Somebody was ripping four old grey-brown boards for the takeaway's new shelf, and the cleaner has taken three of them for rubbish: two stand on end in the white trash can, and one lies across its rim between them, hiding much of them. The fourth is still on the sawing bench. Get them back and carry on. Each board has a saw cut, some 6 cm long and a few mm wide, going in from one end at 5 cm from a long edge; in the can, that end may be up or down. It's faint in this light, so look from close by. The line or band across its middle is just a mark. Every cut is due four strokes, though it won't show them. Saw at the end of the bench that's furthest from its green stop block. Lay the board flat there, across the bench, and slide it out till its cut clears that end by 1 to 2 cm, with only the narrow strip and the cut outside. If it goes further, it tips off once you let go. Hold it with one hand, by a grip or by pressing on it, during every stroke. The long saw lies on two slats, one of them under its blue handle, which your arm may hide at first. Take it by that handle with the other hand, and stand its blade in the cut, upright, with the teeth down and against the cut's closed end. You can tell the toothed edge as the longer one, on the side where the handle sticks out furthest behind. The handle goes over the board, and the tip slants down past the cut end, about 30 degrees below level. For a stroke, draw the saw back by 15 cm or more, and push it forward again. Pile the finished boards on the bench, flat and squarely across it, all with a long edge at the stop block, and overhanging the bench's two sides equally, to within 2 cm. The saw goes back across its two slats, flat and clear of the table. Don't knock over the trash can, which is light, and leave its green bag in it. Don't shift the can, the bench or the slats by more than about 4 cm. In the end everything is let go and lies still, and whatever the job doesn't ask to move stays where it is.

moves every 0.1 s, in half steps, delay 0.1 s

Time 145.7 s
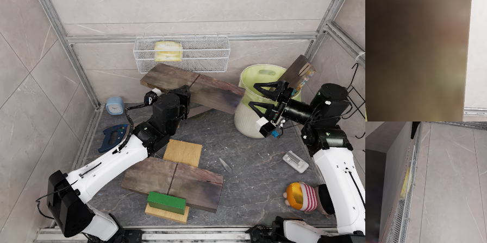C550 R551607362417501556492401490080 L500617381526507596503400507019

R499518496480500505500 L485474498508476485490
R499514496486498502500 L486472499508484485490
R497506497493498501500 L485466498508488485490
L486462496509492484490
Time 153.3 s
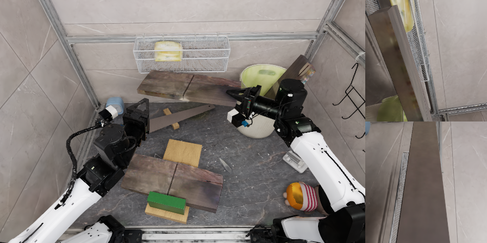C550 R534617374418508556495400507019 L467617359525499597520402494053

R499480490505498503490 L444756542435540590500
R500480492505498503490 L430746539436540581500
R499482496505498503490 L422740535435540571500
R503502492510496505490 L408732529436540560500
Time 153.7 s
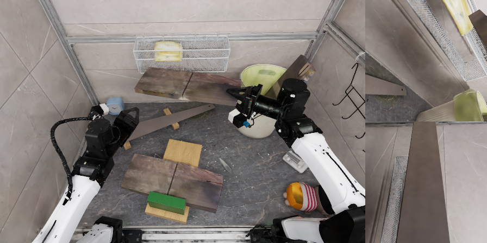C550 R534613372416504554497400503019 L448639370525524594560420504053

R505522485515496508490 L403722520436540552500
R513572472516494509490 L395710511441540542500
R516614464516492509490 L394690504446540535500
R518642463512492508490 L393674497450540528500
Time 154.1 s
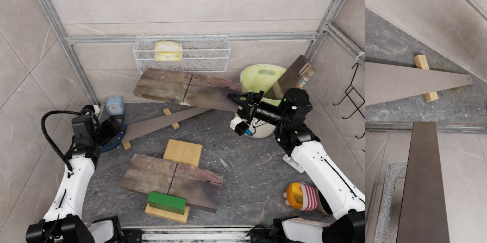C550 R535619367414497551500400495019 L428658376524543587578438510053

R518648463512496508490 L394668493453540526500
R518640460512500508490 L400676484452540521500
R519634456515502508490 L408682478449538518500
R516632470510506505490 L429682480450534510500
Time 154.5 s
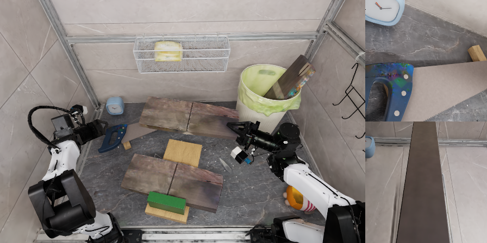C550 R537646358411494545503400493019 L405672382521556580590458506053

R513640488503508500490 L446678484450530501500
R511632506487510498490 L483656483455520489500
R512618516478512496490 L508638482459512478500
R512572516483512496490 L527612468462506475500
